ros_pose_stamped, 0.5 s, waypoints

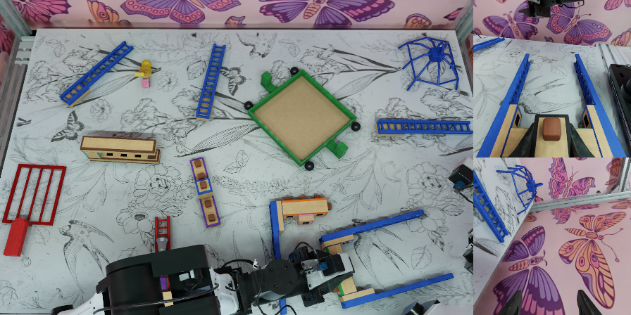R 311 -512 142, 95 -27 -15, 9 -21 97, 54. L 127 -202 49, 24 -94 -25, -97 -25 0, 31. Camera 3 2 866, 40 0 -92, 0 -100 0
right_pose: {position: {x: 0.3107, y: -0.5125, z: 0.1421}, orientation: {x: 0.642, y: 0.403, z: 0.438, w: 0.484}}
right_gripper: {position: 0.0544}
left_pose: {position: {x: 0.1274, y: -0.2016, z: 0.0487}, orientation: {x: 0.625, y: -0.483, z: 0.485, w: 0.376}}
left_gripper: {position: 0.0312}

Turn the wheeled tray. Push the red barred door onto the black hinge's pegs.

right_pose: {position: {x: 0.3107, y: -0.5125, z: 0.1421}, orientation: {x: 0.641, y: 0.403, z: 0.439, w: 0.484}}
right_gripper: {position: 0.0553}
left_pose: {position: {x: 0.1274, y: -0.2013, z: 0.0476}, orientation: {x: 0.626, y: -0.485, z: 0.483, w: 0.374}}
left_gripper: {position: 0.0554}
